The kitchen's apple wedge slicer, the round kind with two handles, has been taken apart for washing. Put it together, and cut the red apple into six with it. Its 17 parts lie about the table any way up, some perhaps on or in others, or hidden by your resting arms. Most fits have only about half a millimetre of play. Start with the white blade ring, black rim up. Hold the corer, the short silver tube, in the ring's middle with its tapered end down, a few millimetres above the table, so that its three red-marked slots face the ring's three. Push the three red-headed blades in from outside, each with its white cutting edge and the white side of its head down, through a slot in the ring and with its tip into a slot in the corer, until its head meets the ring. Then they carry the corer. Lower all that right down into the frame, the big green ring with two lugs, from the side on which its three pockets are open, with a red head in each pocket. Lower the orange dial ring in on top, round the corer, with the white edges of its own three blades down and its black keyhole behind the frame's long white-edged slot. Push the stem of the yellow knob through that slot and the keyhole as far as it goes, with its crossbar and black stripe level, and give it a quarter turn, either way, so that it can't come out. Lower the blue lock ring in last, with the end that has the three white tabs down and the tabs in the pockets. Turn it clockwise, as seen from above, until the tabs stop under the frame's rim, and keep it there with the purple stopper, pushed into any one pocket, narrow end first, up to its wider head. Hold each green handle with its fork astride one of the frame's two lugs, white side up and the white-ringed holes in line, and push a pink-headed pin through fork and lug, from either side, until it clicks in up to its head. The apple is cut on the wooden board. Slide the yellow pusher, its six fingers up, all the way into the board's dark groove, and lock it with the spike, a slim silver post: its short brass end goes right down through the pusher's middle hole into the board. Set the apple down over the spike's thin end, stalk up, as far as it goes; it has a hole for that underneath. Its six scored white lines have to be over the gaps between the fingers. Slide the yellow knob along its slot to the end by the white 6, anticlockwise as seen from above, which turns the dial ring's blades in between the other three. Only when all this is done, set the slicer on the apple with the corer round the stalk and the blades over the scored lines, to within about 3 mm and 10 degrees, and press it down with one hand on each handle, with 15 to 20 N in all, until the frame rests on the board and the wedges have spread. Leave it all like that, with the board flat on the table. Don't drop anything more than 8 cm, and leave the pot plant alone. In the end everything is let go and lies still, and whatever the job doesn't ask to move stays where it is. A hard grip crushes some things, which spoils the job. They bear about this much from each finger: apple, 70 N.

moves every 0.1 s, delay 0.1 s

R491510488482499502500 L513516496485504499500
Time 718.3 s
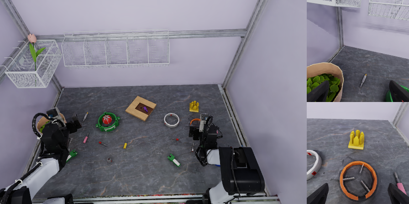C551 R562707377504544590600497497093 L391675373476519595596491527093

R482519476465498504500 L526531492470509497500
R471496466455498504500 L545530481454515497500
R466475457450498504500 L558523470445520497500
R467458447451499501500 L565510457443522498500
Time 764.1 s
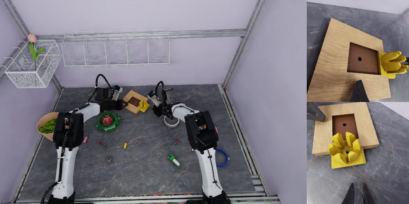C551 R497716413446569549567500574013 L458717422567557548574449456000

R482507498500494502500 L500507501
R481502498500495503500 L499507501
R483495499501495503500 L499507501
R487493498501496503500 L499507501
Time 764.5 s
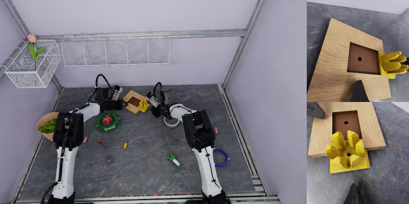C551 R494719414445569547565500576010 L458717422567557548574449456000

R490495496500496503500 L499507501
R491498495500496502500 L500507501
R491499494500496502500 L500507501
R492498494500496502500 L499507501
R492499495500496502500 L499507501
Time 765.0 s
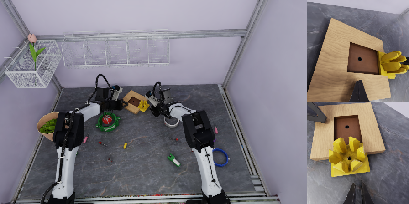C551 R493718415444568547564499576010 L458717422567557548574449456000

R494499496500497502500 L499507501
R497499497 L499507501
L499507501
L499507501
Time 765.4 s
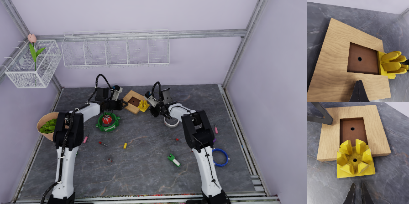C551 R491718414442567545562501578010 L458717422567557548574449456000

L499507501
L499507501
R498500502 L499507501
R496500503 L499507501
R494500504 L499507501
R493500506 L499507501
R492499508 L500507501
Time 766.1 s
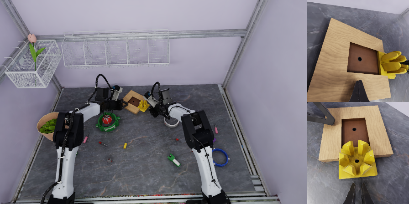C551 R490718413441567545561501579010 L458717422567557548574449456000

R493498508 L499507501
R493499508 L499507501
R494500507 L499507501
R494501506498502499500 L499507501
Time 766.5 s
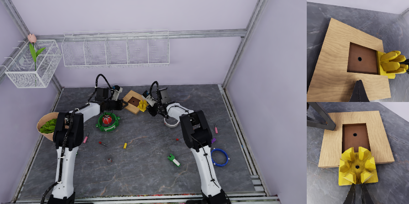C551 R488717415440566546561500580010 L458717422567557548574449456000

R494502506498503499500 L499507501
R494502506498503499500 L499507501
R495502506498503499500 L499507501
R495503506498503499500 L499507501
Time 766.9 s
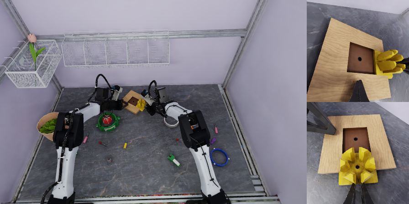C551 R485717417440566545560500580010 L458717422567557548574449456000

R495503506498503499500 L499507501
R495503506498503498500 L499507501
R495502506498503498500 L499507501
R494502506498503499500 L499507501
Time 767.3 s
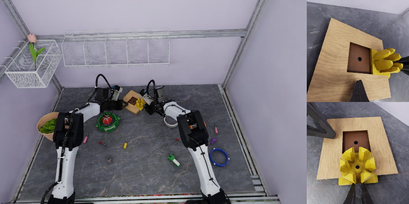C551 R483717418440566545560500580010 L458717422567557548574449456000

R495502506498503499500 L499507501
R495503506498503499500 L499507501
R495504506498503498500 L499507501
R495503505498503498500 L499507501
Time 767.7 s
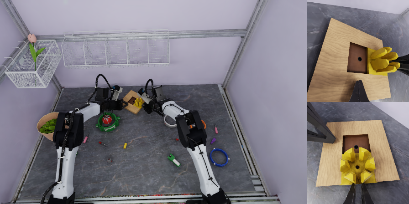C551 R481717419440566546560500580010 L458717422567557548574449456000

R495503506498503498500 L499507501
R495503506498503499500 L499507501
R495503506498503499500 L500507501
R495503505498503499500 L499507501
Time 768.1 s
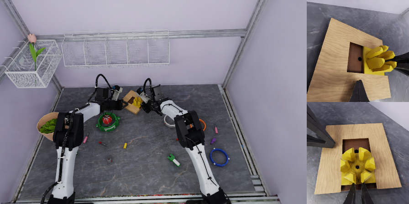C551 R479717421440566546560500580010 L458717422567557548574449456000

R495503506498503499500 L499507501
R495503505498503499500 L499507501
R495503505498503498500 L499507501
R495504505498503498500 L499507501
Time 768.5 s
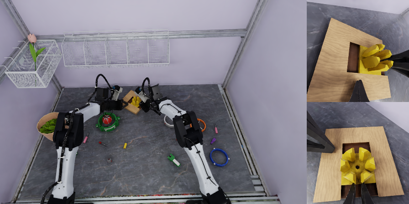C551 R477717422440565546560500580010 L458717422567557548574449456000

R495503505498503498500 L500507501
R495504505498503499500 L499507501
R495504505497503499500 L500507501
R495504505497503499500 L499507501
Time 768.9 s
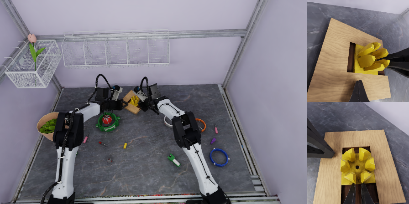C551 R475716423440565546560499580010 L458717422567557548574449456000

R495504505498503498500 L499507501
R495504504498503498500 L499507501
R496504504498504498500 L499507501
R498504503498503498500 L499507501
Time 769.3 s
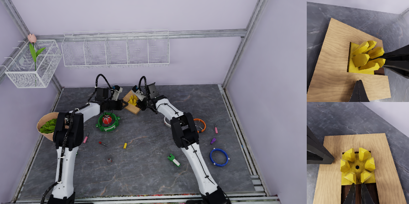C551 R472716425440565546560500580010 L458717422567557548574449456000

R500505502497503498500 L499507501
R501504501498503499500 L499507501
R501504501498503499500 L499507501
R501504501499503499500 L499507501
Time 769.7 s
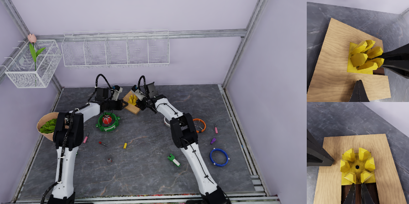C551 R472716425441566545561500579010 L458717422567557548574449456000

R501504501499503499500 L499507501
R501504501 L499507501
R501504502 L499507501
R501503502 L499507501
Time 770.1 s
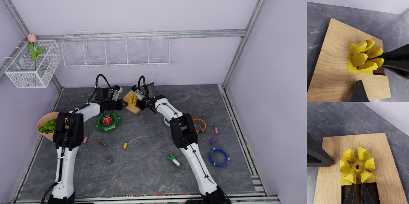C551 R472717425441567546562500579010 L458717422567557548574449456000

R501501502 L499507501
R500498501 L499507501
R500498501 L499507501
L499507501
L499507501
L499507501
L499507501
L499507501
L499507501
L499507501
L499507501
L499507501
R504499500 L500501499
R508498499 L500496498499500500500
R508499496500496500513 L500489498
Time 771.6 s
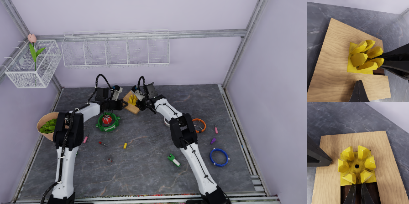C551 R472718425442568546563500578010 L458717422567557548574449456000

R509499493500492500513 L500483498
R507499491499490500524 L501476499
R507498491499489500517 L501470501502500500500
R508498492498492500509 L502470502
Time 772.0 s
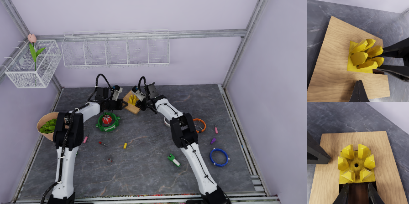C551 R473718425441567545559499580035 L458717421567558546574449457000

R507498493498494500500 L502471503504500499500
R506498494497496500500 L502470504505500499500
R506498494497497500500 L502470505506500499500
R506498495497497500500 L503470505506500499500
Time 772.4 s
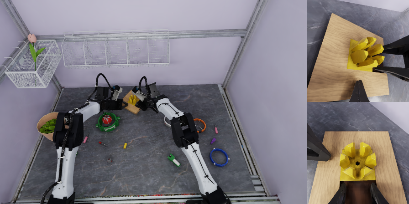C551 R473718425439567543556498583039 L458717421566560545575448458000

R505498496498497501500 L503470505506500499500
R505498496 L503471506507501498500
R504498497 L503473508508501498500
R502498497 L504473509509501497500
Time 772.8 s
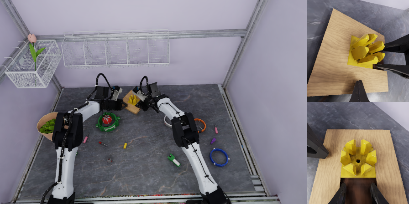C551 R474718424438567540554500584039 L457717419565562544576448461000

R501498497 L504474510509501497500
R501498498 L504476509508501497500
R501498498 L503483508507501498500
R500498499 L503491505504501498500
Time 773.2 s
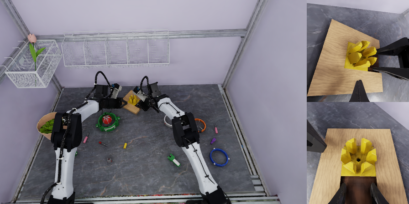C551 R475718424437567540554501584039 L457712421565560546576450458000

R500498499 L502497503
R500498500 L502498501
L502499500
R500498500
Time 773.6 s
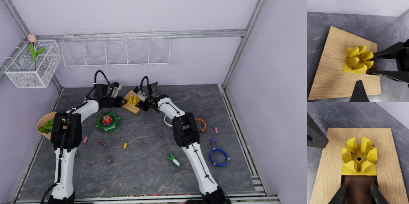C551 R475718423437567539554501584039 L458710422566558548575450457000

R500498501
R500498501
R499498501
R499498501 L500502500
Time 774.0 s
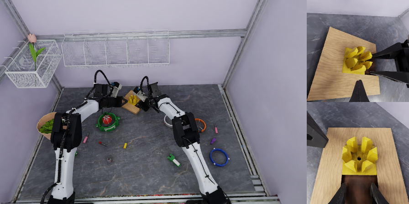C551 R475718423437567539554501584039 L458710422567557548574450456000

R500498501 L500503500
R499498501 L500503500
R499498501 L500504499
R500498501 L499504499
R500498501 L500504499
R500498501500501500506 L500504499
R500498501500501500506 L500504499
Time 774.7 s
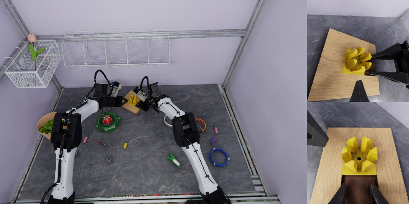C551 R475718423437567539554501584040 L458709422567557548574450456000

L500504499
L499504499
L499504499
L499504499
R499499501500500500505 L499504499
R499499501500500500505 L499504499
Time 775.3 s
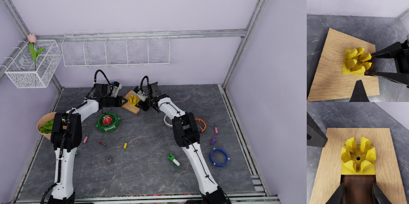C551 R475718424438568540554501584045 L458709422567557548574450456000

L499504499
R500502501 L499503499
R500502501 L499503499
R499502501 L500503499
R499502501501500500505 L500503499
R499502501501500500505 L499503499
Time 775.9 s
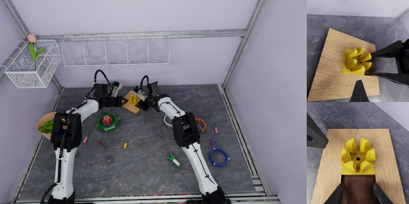C551 R475717424438568540554501584047 L458709422567557548574450456000

R500502501501500500505 L499503499
R500502501501500500505 L500503499
R500502501501500500505 L500503500
R500502501501500500505 L499503500
R500502501501500500505 L500503500
R500502501501500500505 L500502500
R500502500500500500505
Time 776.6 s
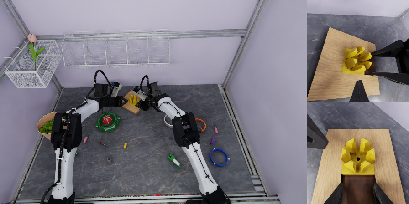C551 R475717424438567540554501584048 L458709422567557548574450456000

R501503500
R501503499
R501503499
R500503499
R501503499
R501503499
R501503499
R501503499
R500503499
R500503499
R500503499
R501503499
R501503499
R501503499
R501503499
R500503499
R501502499
R500502499
R501502499
R500502499
R501502499
R500502499
R501502499
R503501498501500500500 L491494491499498503514
R505500497502499500500 L483489481497497506506
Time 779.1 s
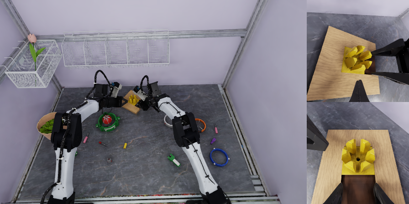C551 R475717424437567540554500584048 L458710422567557547574450456001

R508501493 L469479463493494512505
R510501489 L458461453493493516500
R514501485 L444447450494493521509
R514501482498497500500 L433448449493493524508
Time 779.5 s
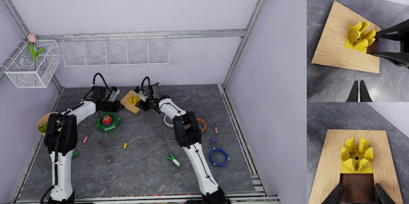C551 R476717424437565543555497584052 L452709410559569543581453465007

R515501480497497500500 L424466448488494527512
R514501479496497500500 L419485445482495529508
R515501478496497500500 L416501454478497531511
R515501478496497500500 L415503464479499531507
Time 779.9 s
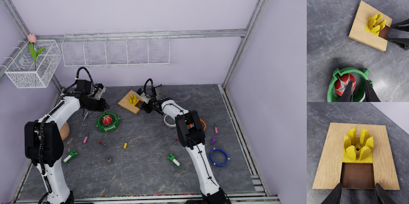C551 R480717420437565543554496584052 L431696398538584539592470475022

R514499479496497501500 L418510481480501528505
R512489483500497502500 L421528489477501526500
R514491482500497501500 L434543499477502521500
R515491482500497501500 L446547504479502516500
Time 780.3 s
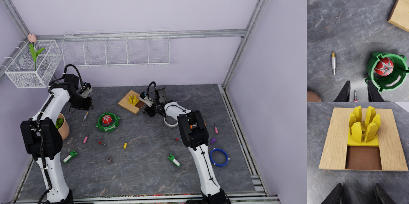C551 R485720414438568539553500585052 L407698399515595527598490481028

R510491488 L463534508486502511500
R506491492 L474521511493502508500
R502491495 L484507502496501505500
R502491495 L489499496497501503500
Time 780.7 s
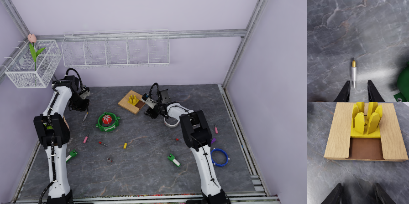C551 R488720412438568538553501585052 L397711405505599516598498482028

R502491495 L491496492497501503500
R502490496 L492497493497501502500
R501491497 L492498493497500502500
R499491499 L492499494498500502500
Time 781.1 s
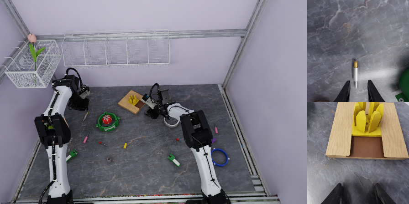C551 R488720411438568538552501585052 L396710405504599515598499481028

R499491500 L493501494
R498491501 L496501495
R498491502 L499501496
R498491503 L501499497
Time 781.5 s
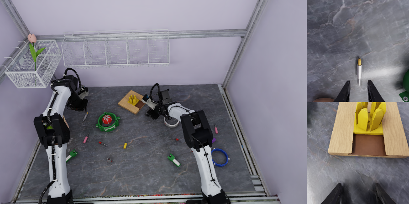C551 R489720410437569536551501586052 L394711404503599513598500481028

R498492503 L501497499
R498494503 L501496500
R498496503 L501494502
R499498503 L501494502
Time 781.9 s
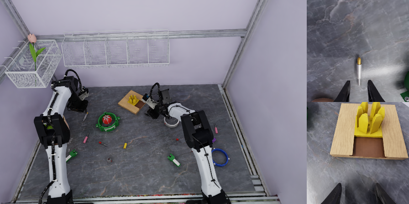C551 R489719410437568537551501586052 L394712403503599511598499481028

R499498503 L501494502
R499498503 L500494502
R499498502 L500494502
R499499502 L500494502
L500495502
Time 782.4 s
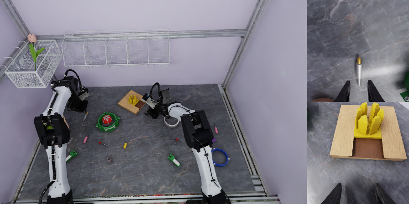C551 R488718410436568537551500586052 L394712403503599512598499481028

L501497502
hold
hold
hold
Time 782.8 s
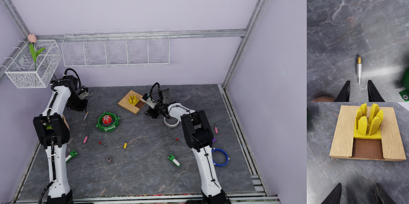C551 R488718410436567538551500586052 L394710404503599513598500481028

R493501496495503496500
R487502491492505491500
R480500489491506489500
R472503484490505488500
R471508485490504489505
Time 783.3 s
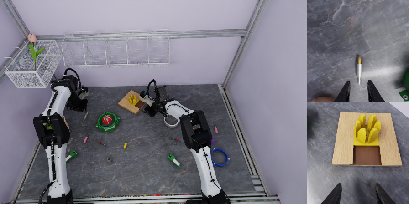C551 R484713411440570538554500584052 L394710404503599513598500481028

R475513490490503490505
R482525497491503491500
R486536500491502492500
R489542500491502492500
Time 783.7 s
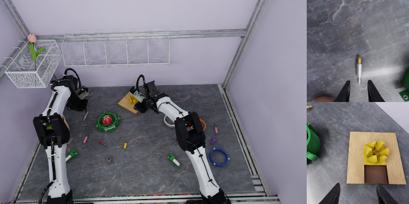C551 R474705411442571539554498584057 L394710404503599513598500481028

R488540501492501493500
R490535499494501494500
R492532498495501495500
R494533496495501495500
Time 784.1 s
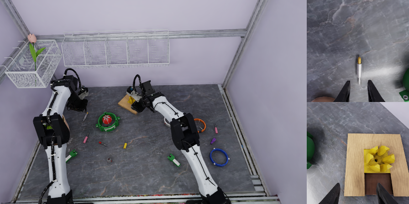C551 R469709414443573538555499584057 L394710404503599513598500481028

R495533497495501495500
R496532495495500495500
R498531493495500495500
R499529493495500495500
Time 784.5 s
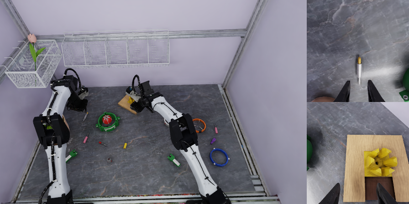C551 R468711415443573538555499584057 L394710404503599513598500481028

R499528493496500495500
R499528493496500495500
R499528493496500495500
R499526493496500496500
R500519495496500497500
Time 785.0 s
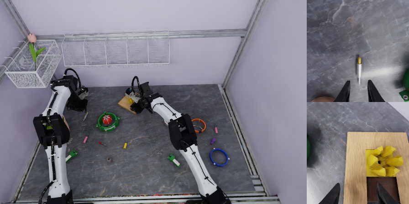C551 R467714415445575537555500584057 L394710404503599513598500481028

R501509497
R502502499
R501497501
R501498501
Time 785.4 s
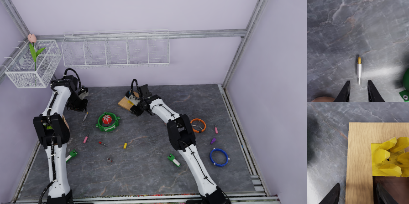C551 R467718413446577534555501584057 L394710404503599513598500481028

R501498501
R501498501
R501498501
R501498501
R501498501
R501498501
R500498501
R500498501
R500498501
R500498501
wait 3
R499498500501500500460
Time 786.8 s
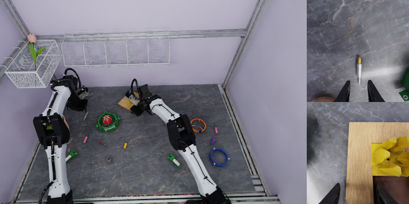C551 R467718413446577534555501584057 L394710404503599513598500481028

R499499501501500500460
R499499500501500500460
R500499501501500500460
R500499501501500500460
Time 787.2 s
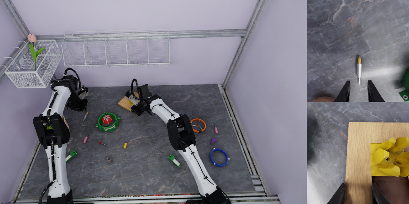C551 R468718413447577534555501584041 L394710404503599513598500481028

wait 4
R505497498502499501490
R510495495504498502490
R514495489503497501490
R518497484501496500490
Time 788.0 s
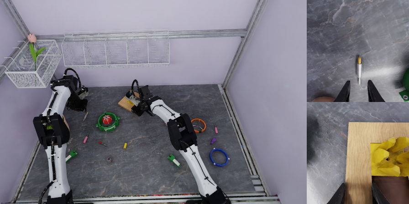C551 R468718412445576536555500584041 L394710404503599513598500481028

R520497483500496499490
R522498482500496499490
R522498481500496499490
R522498480500495499490
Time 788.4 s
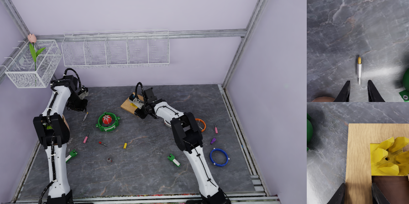C551 R473718407444575536554500584041 L394710404503599513598500481028

R522499480499496498490
R522501480498496497490
R517501485498497497490
R511501490498497497490
